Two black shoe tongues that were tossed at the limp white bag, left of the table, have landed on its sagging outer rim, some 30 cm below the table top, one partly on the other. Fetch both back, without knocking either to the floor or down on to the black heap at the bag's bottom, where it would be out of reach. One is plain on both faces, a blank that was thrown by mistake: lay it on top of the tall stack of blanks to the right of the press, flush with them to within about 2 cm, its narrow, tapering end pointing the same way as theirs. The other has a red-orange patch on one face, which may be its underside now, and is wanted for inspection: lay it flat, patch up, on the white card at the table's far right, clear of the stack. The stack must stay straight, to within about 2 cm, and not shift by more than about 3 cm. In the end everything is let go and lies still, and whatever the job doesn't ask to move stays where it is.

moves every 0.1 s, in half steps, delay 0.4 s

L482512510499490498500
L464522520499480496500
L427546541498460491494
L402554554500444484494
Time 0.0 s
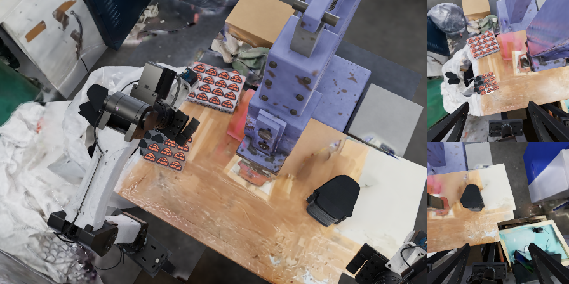C569 R586720266531587538579498439095 L478720351530588537578500437095

L385560565503434479493
L386560573505432478500
L391558579508432478493
L392558583509432479495
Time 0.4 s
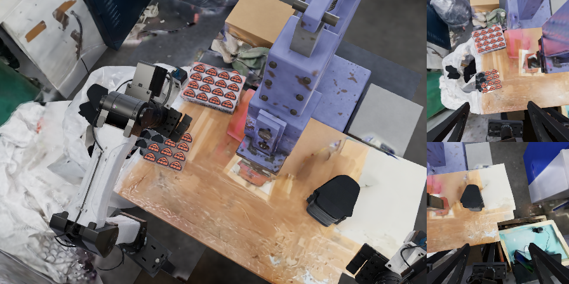C569 R586720266531587538579498439095 L470727355524590537585498448091

L395566586508432478493
L394576589508430478495
L400584587509430477493
L404586588513432476500
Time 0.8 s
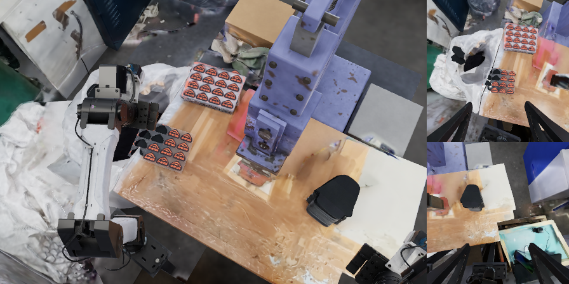C569 R586720266531587538579498439095 L447741365514589544599490489082

L409590587515432474500
L411594590518432475500
L420598591521432475500
L425604592522432474500
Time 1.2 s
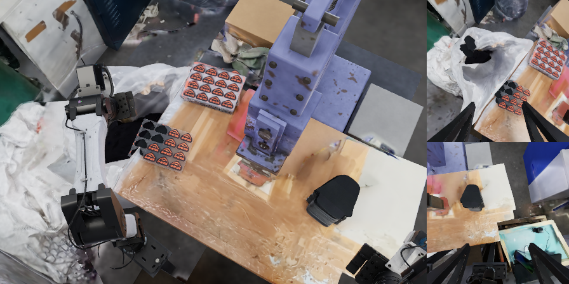C569 R586720266531587538579498439095 L432755375507589546596482520075

L430608590525434474500
L433612591528434474500
L437618590529434476500
L441622591532434476500
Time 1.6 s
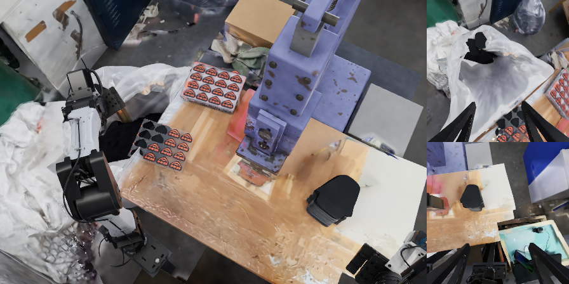C569 R586720266531587538579498439095 L419774385501587549581471550074

L443622590532434476500
L441622589535434476500
L438616591536434478500
L435608599540436482500
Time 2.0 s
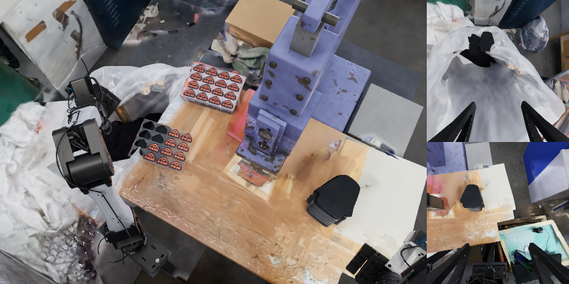C569 R586720266531587538579498439095 L411796396497584554558458570074

L436608595541446486500
L442614586542456491500
L451622572543468498500
L453626563542476504500
